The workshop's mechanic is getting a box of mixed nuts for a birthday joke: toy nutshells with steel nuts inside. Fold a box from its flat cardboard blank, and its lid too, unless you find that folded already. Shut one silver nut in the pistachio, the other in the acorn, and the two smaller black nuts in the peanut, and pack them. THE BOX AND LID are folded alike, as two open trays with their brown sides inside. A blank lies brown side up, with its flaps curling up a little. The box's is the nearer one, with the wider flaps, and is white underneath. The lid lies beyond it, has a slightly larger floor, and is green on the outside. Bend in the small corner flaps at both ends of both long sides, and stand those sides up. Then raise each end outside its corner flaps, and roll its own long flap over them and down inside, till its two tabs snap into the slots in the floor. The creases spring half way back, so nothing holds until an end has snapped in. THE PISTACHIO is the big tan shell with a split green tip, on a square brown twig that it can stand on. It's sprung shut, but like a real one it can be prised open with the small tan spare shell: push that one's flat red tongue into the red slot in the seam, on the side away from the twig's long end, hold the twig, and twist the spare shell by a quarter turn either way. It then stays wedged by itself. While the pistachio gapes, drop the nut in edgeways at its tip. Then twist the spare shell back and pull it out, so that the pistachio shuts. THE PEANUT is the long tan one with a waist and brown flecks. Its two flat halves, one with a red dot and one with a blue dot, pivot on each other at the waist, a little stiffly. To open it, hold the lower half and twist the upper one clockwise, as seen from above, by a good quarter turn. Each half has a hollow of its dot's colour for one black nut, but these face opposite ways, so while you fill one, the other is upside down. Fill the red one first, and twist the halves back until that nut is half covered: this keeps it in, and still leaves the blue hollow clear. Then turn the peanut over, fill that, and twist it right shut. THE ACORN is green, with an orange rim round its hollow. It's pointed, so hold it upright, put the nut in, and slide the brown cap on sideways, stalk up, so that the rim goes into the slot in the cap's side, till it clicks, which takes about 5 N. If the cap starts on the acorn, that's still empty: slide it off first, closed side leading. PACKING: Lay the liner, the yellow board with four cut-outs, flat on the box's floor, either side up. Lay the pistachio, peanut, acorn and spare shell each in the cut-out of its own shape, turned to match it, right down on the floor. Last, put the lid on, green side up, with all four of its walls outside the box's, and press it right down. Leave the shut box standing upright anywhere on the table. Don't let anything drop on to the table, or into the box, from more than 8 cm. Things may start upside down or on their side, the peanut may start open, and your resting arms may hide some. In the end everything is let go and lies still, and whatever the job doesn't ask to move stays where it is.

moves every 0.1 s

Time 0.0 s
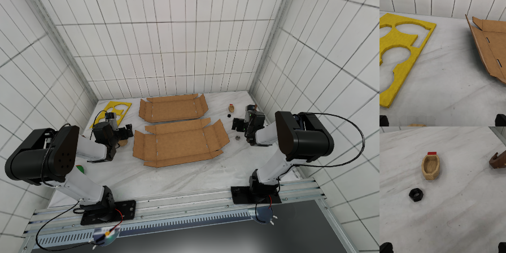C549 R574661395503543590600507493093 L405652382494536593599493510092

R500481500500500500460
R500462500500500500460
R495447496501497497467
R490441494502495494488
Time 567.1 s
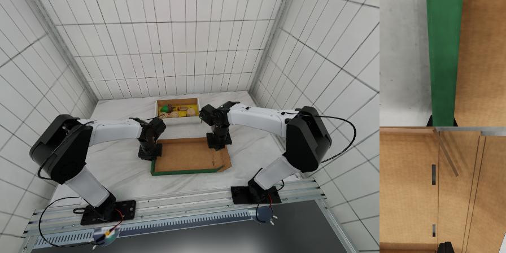C549 R531654341502600508600498507000 L452670340503600503600497502008

R507504451496504502500 L498500500
R507505454495504501500 L498500500
R508507453495505501500 L498500500
R508508451495505500500 L498500500
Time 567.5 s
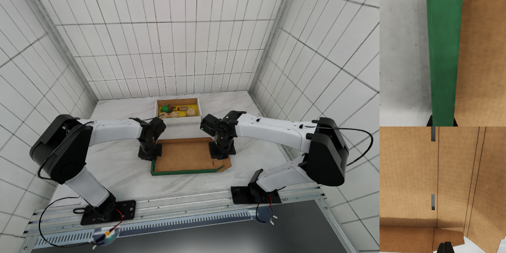C549 R533654328500600509600499508000 L452670340503600503600497502008

R509509456495505500500 L498500500
R508513462495506500500 L498500500
R509519466495507500500 L498500500
R507527475495506499500 L498500500
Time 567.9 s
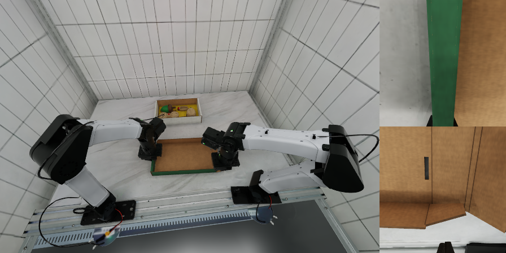C549 R535657317501600508600498508000 L452670340503600503600497502008

R503531486496505500500 L498500500
R498527499497505501500 L498500500
R496522506497504502500 L498500500
R494512513497503502500
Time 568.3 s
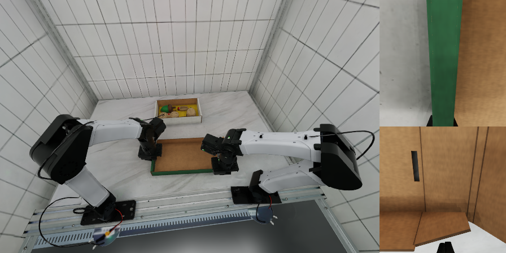C549 R535663317502600507600497504000 L452670340502600503600498503008

R495506517497502502500
R492502517497500502500
R487499518498499503500
R484497517498499503500
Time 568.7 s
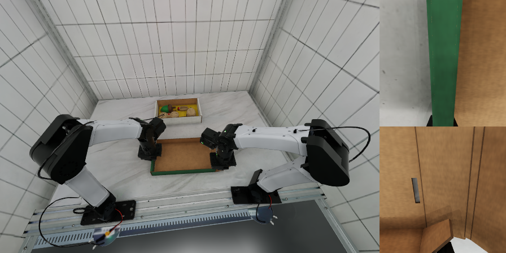C549 R534664323504600506600496503000 L452670340501600503600499503008

R484496515498499503500
R488484510498500503500
R492473504499500503500
R497466501502500502500
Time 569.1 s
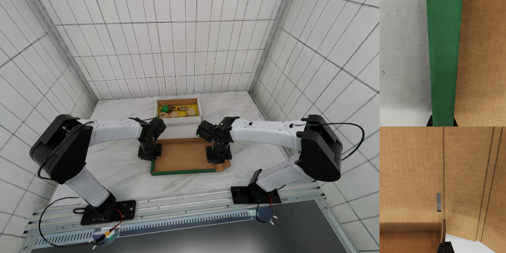C549 R529658328500600508600499504000 L452670340501600503600499503008

R504466498505500501500
R511468497511501499500
R513471498515502498500
R514472501518503498500
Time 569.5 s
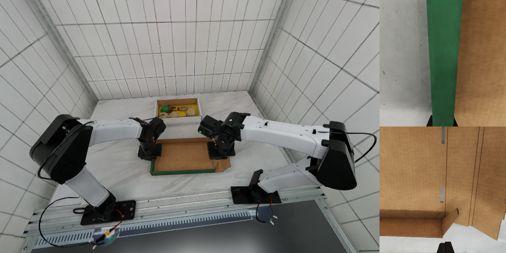C549 R530648328498598521600501506000 L452670340501600503600499502008

R514472506519504499500
R513474507518504499500
R511476508517504499500
R509483507514504499500
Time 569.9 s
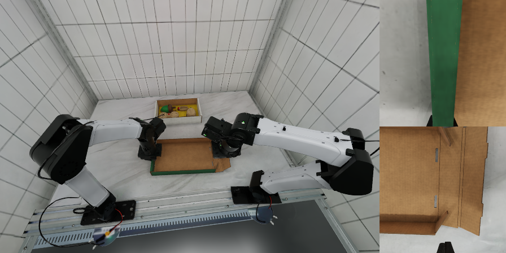C549 R532640329498592539600500507000 L452670340501600503600499502008

R508487506511504499500
R506492504507504500500
R504496503504504500500
R503498502502503501500
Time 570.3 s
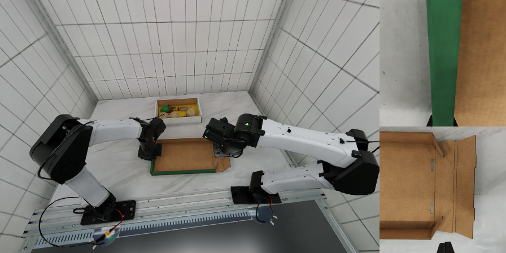C549 R534638330499589545600498505000 L452670340501600503600499502008

R502499501
hold
hold
hold
hold
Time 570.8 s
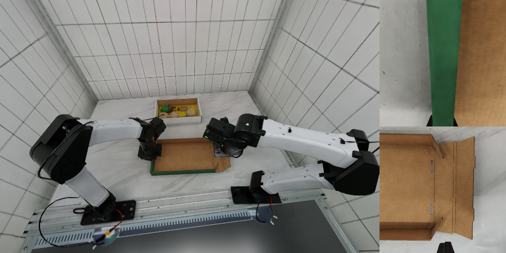C549 R534638331499589546600498505000 L452670340501600503600499502008

R505504507495501504500
R509509513491500507500
R511514517487499509500
R506519514484494511500
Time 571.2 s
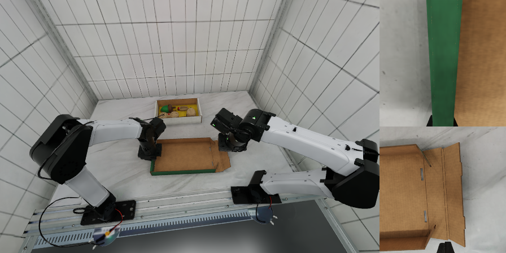C549 R539639336498591540600504496000 L452670340501600503600499502008

R501521513483490513500
R499521514482488515500
R498522516481487516500
R498522518481486518500
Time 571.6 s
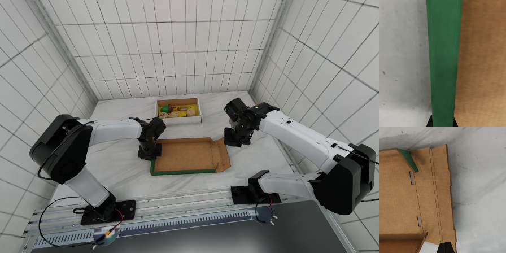C549 R545644342489597523599513493000 L452670340501600503600499502008

R498521520481486520500
R498517524482487523500
R498514527484488524500
R499514526484489525500
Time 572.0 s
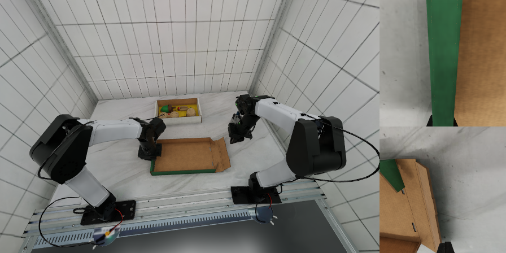C549 R550651352474597502596526492000 L452670340501600503600499502008

R498519518484490525500
R497524511483493525500
R494531502484495525500
R492535498484498524500
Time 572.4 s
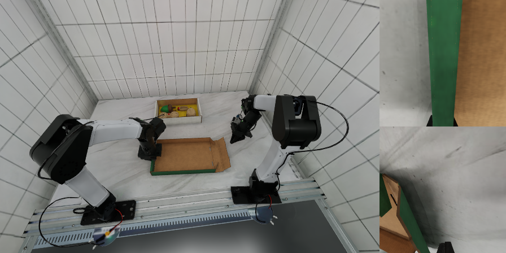C549 R553660357458589483591541489000 L452670340501600503600499502008

R490524497490499520500
R484519499495500516500
R478515500498500513500
R470511498498501511500
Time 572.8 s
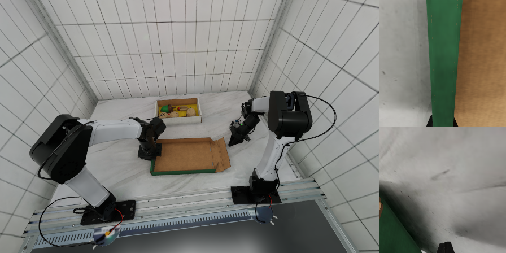C549 R552667358450584479587548487000 L452670340501600503600499502008

R464508494496501509500
R461501493496501507500
R462496495497502505500
R473496495497503505500
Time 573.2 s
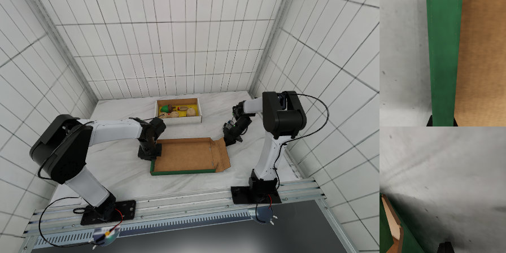C549 R543668357450584477587548489000 L452670340501600503600499502008

R479491495497503501500
R483486495497501498500
R481482495498500496500
R482480496498499495500
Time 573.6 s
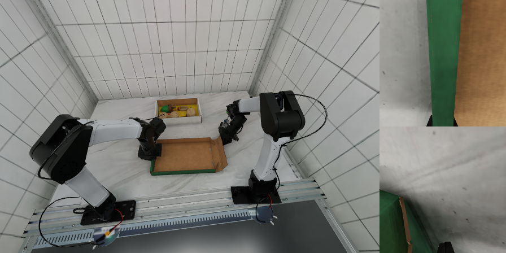C549 R538666357455586476589544490000 L452670340501600503600499502008

R485479495498500496500
R487480494497501496500
R491485493496501498500
R492489492496501501500
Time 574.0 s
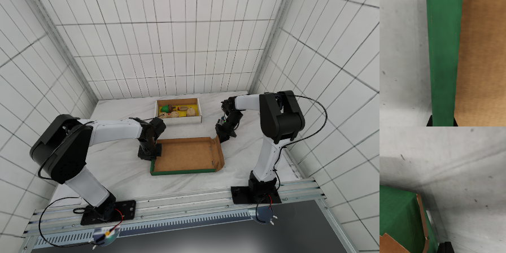C549 R536662358462590477593537492000 L452670340501600503600499502008

R493492492496501503500
R493493492496501504500
R493493493497501504500
R493493493497501505500
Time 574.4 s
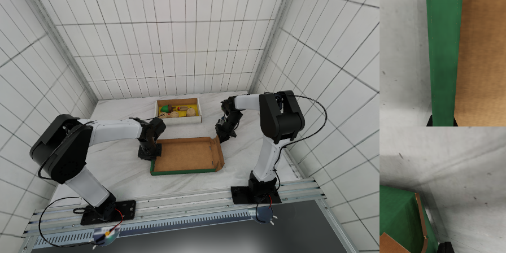C549 R536662358463590476593536491000 L452670340501600503600499502008

R493493493497500505500
R492493493497500505500
R492493494497500505500
R492493493497500505500
R492493493497500505500
R492493494497500505500
R493493493497500505500
R496490493497500504540
R500486492497500504540
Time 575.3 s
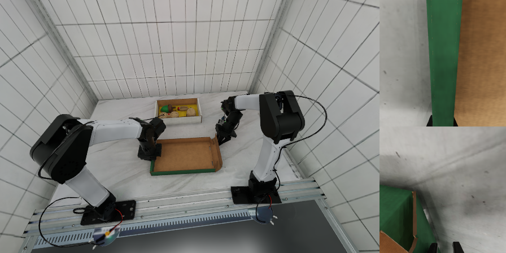C549 R536662357464590476593535491026 L451670340501600502600499502008

R500483493498500504527
R499482493498500505500
R492484493498500506500
R486487493497500506500
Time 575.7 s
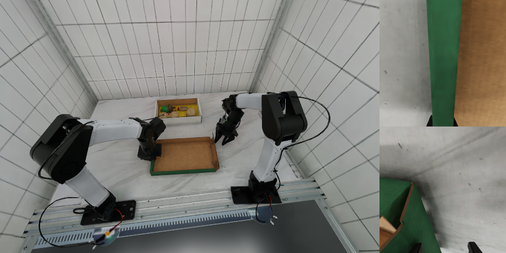C549 R537659357465591476594534491040 L451670340501600502600499503008

R480490494497500507500
R477491494498501507500
R474493494498501506500
R473494495498501506500
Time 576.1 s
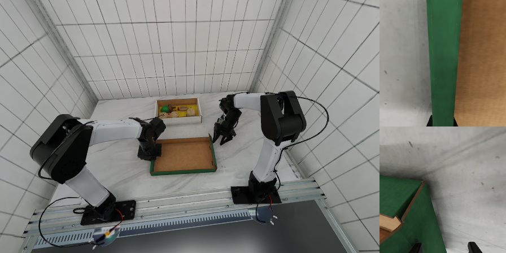C549 R534659356466591476594533491040 L451670340501600502600499502008

R474496495497500505500
R477497496498500504500
R479499497498499502500
R480502496497498500500
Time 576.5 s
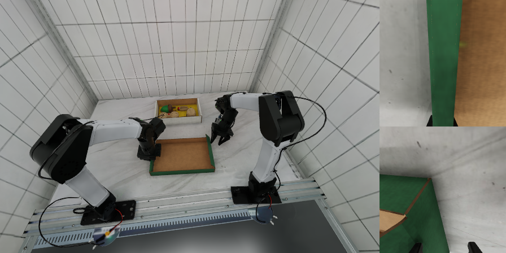C549 R532659356471593477596528492040 L450670340499600502600501503008

R480504497497496497500 L502500500
R481507496496496495500 L503500500
R482510495496496494500 L503500500
R482513494495496493500 L503500500
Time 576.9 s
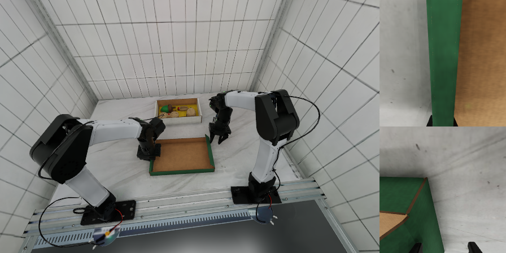C549 R531658357485596477599515496040 L450670340499600502600501504008

R482516494495495493500 L503500500
R481518494495495492500 L504500500
R480519495495496494500 L504500500
R480519495496497496500 L505500501
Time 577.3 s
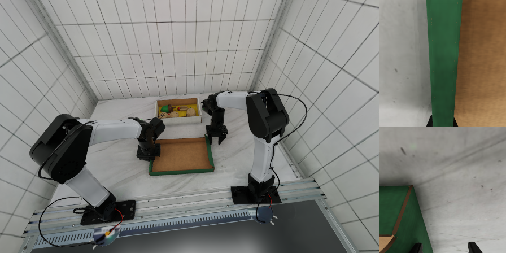C549 R532661356503597476600498502040 L450670340498600502600502504008

R479517496496498499500 L506500501
R478515496497499503500 L506500501
R478515496496499505500 L506500501
R477514496496500508500 L506500501
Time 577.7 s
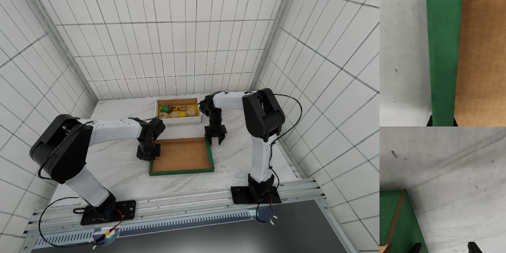C549 R532662357509597476600491503040 L450670340498600502600502504008

R477514496496500508500 L506500501
R477514496496499509500 L505500501
R477514496496499509500 L505500501
R476514496496499509500 L505500501
R477514496496499509500 L505500501
R477514496496499509500 L505500501
R477514496496499509500 L505500501
R477514496496500509500 L505500501
R476514496496499509500 L505500501
R476514496496499509500 L505500501
R500500500500500500500 L505500501
L505500501
L505500501
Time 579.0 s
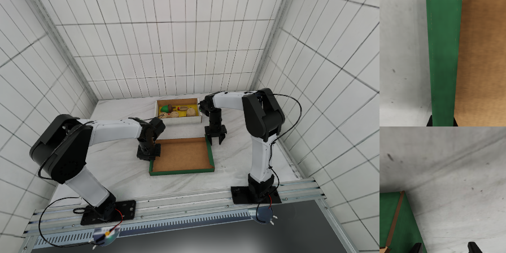C549 R533662357512597477599489503040 L450670340499600502600501504008

R496501499 L503500501
R494501498499501503500 L502500500
R494501498498501503500
R488504497497500506500
R477511495496500510500
R471514494495500512500
R471514494495500512500
R473513493494500512500
R473513493494500512500
R473513493494500512500
R473513493494500512500
R473513493494500512500
R473513493494500512500
R473513493494500512500
R473513493494500512500
R473513493494500512500
R473513493494500512500
R473513493494500512500
R473513493494500512500
R473513493494500512500
R500500500500500500500
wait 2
R497501500
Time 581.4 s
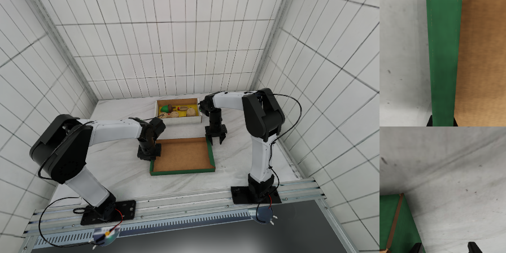C549 R534662357513597478599487503040 L451670340500600502600500503008

R496501500
R496501500
R496501500
R497500499499501507500
R497499498498502512500
R497499498497503516500
R497497496497503518500
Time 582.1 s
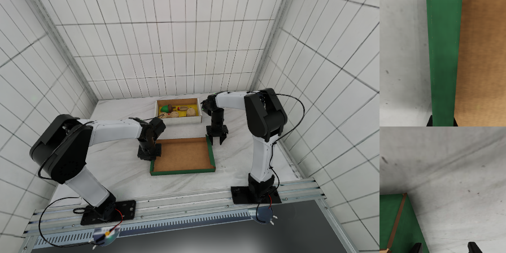C549 R534662357505597476600495500040 L451670340501600503600499503008

R497496496498502519500
R497495496498502519500 L497500500
R496495496498501519500 L495500499
R496495496498501519500 L493500499500499504493
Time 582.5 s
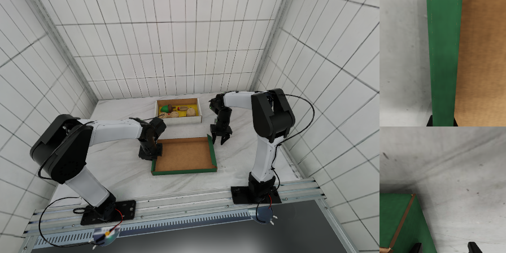C549 R535661357489596474599511496040 L453670341504600503600496502008

R495494495498502519500 L492500499500499504493
R495491494498502519500 L491500499500499504493
R494487494498502518500 L491500499500499504493
R494484494498502516500 L491500499500499504493
